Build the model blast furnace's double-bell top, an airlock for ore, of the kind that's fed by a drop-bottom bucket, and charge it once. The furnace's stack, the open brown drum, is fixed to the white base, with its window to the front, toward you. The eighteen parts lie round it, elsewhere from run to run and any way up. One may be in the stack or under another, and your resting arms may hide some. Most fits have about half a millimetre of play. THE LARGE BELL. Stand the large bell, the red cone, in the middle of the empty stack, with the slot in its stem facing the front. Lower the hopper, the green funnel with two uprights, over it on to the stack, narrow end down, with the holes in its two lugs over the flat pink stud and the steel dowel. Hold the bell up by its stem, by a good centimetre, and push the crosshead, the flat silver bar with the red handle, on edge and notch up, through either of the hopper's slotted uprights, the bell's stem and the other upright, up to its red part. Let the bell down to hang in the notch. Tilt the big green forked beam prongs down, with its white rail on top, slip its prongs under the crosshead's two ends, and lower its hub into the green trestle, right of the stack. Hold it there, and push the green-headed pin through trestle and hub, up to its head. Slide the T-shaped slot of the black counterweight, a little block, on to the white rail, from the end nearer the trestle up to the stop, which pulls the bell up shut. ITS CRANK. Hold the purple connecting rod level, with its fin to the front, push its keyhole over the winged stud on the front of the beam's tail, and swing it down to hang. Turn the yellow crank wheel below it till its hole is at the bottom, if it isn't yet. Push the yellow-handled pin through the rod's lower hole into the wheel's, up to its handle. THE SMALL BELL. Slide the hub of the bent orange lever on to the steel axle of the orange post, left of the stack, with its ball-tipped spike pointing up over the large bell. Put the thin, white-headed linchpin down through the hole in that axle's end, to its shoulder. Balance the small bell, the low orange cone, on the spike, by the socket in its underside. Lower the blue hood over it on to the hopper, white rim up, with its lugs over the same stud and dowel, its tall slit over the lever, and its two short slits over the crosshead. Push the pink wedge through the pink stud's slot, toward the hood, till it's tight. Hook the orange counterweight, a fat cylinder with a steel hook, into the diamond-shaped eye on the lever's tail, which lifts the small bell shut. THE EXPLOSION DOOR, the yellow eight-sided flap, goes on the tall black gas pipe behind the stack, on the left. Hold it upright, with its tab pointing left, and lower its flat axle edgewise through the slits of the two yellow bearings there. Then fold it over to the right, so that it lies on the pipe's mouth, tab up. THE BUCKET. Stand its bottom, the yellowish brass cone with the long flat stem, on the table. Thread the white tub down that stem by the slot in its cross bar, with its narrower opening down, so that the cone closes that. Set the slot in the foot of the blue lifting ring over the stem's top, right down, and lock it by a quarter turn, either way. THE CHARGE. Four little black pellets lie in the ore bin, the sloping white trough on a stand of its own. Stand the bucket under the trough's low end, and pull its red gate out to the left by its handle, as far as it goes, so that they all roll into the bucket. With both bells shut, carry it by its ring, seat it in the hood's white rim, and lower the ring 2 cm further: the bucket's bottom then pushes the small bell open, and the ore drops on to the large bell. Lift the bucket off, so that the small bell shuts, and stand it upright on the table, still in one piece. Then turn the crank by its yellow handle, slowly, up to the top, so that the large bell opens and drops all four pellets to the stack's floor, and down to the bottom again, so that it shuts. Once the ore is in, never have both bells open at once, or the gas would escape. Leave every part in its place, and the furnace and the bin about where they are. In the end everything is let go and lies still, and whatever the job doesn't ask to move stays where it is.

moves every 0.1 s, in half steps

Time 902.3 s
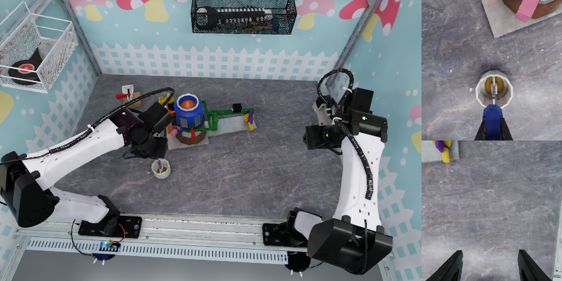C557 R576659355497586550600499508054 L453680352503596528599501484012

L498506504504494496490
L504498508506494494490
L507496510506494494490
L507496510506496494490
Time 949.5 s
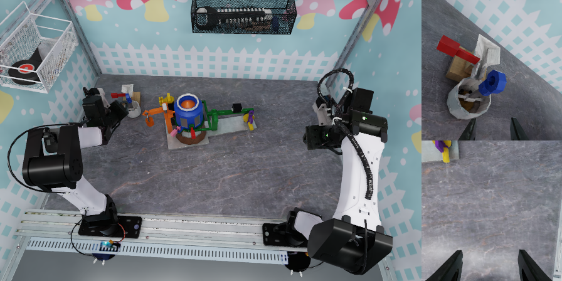C557 R576659355497586550600499508054 L414687412513541590580442515032

L501484510491496559500
L499482510491496559500
L499478510491494557500
L497476510493494554500
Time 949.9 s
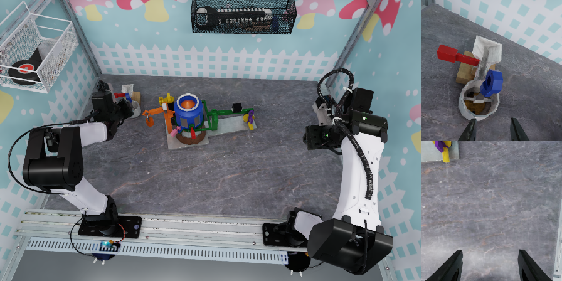C557 R576659355497586550600499508054 L415687413502549587593467516032

L496476508495494550500
L494476508497494546500
L494476508496496540500
L496476508498496536500
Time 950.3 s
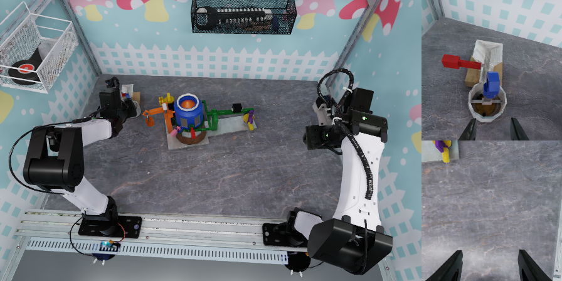C557 R576659355497586550600499508054 L416685413492551585598487517032

L496476508500496530500
L498480508499496526500
L498482508501496518500
L499482510501496514500
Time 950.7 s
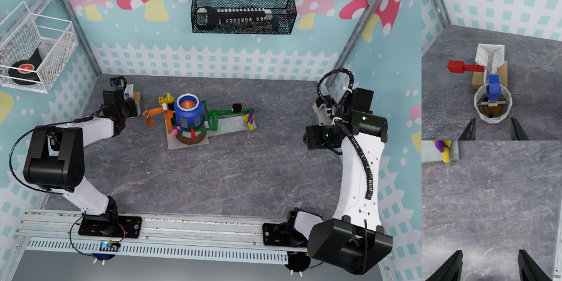C557 R576659355497586550600499508054 L415684413486552585599499517032

L499484510502496508500
L501484510502496506500
L502486508
L503486510
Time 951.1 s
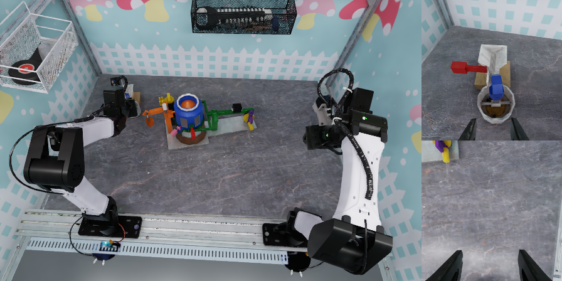C557 R576659355497586550600499508054 L415684413484552584598501518032

L503486510
L505486510
L505486510
L505486510
L505486510
L505486510
L502490508
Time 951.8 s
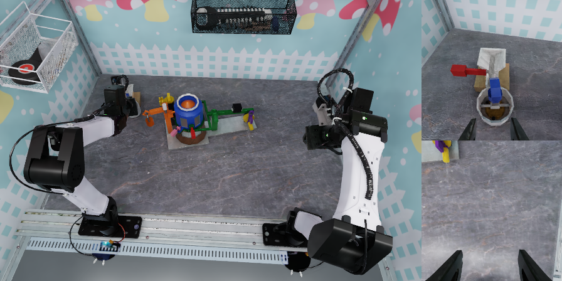C557 R576659355497586550600499508054 L415682414484550585598501518032

L500496506
hold
hold
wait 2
L499512520498496498500
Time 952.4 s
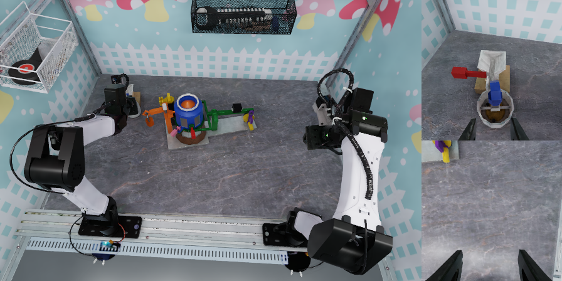C557 R576659355497586550600499508054 L415682415483550585598502519032

L498520534496494496500
L498522540496494496500
L496520532498494496500
L493516524500494496500
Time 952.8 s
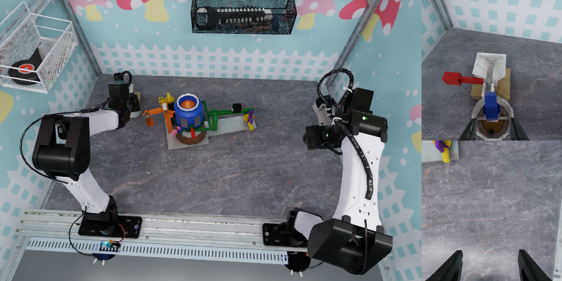C557 R576659355497586550600499508054 L415686421481553583598502521032

L493512522
L493508518
L493502516
L491500517
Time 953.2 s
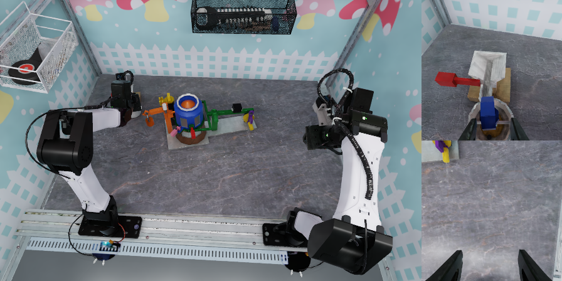C557 R576659355497586550600499508054 L415689423481554582598502521032

L491500521
L491502521
L491500519
L491496513
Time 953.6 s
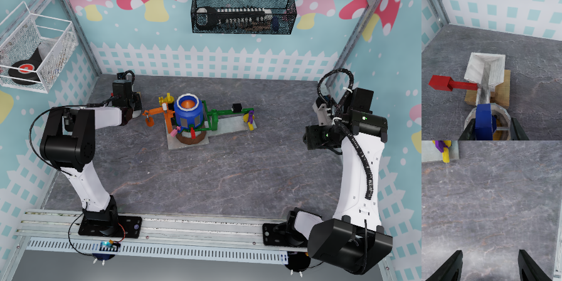C557 R576659355497586550600499508054 L415690425481554582598502521032

L492494508
L492492506
L492494506
L492494506
L492494506
L492494504
L492496504
L492496504
L492496504
L492496504
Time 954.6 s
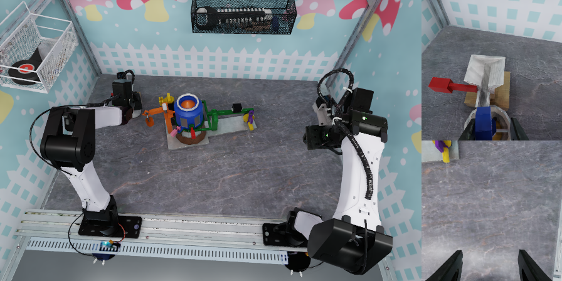C557 R576659355497586550600499508054 L415690426481553582598502521032

L492496504
L492498504
L494498502
L496498502
L496498502
L496498502
L496498502
L496498502
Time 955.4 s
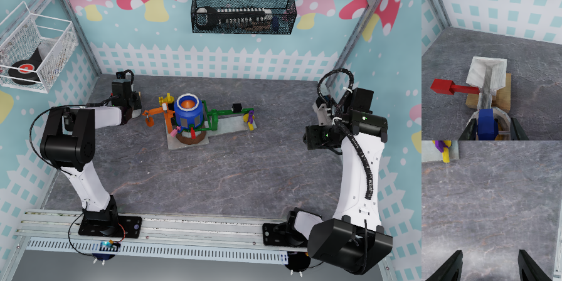C557 R576659355497586550600499508054 L415689426481553583598502522032

L496500502
hold
hold
hold
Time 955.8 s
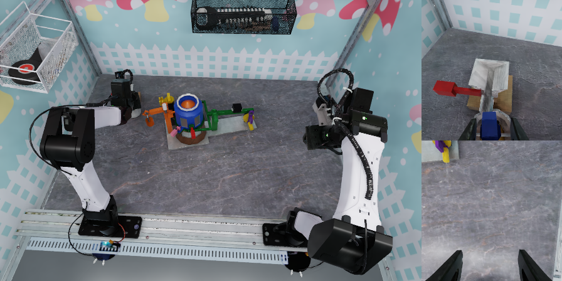C557 R576659355497586550600499508054 L414689426480552583597501522032

hold
hold
hold
hold
